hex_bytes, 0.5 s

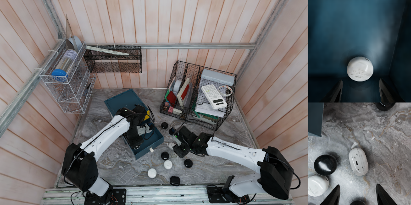R 136 812 333, -24 92 32, 77 -2 64, 56. L -106 758 339, 0 100 -1, 54 -1 -84, 58. Camera 888, 0 78 63, 100 0 0

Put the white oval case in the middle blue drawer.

7FF8028008008008006AC6948BD5759EAB3892B687
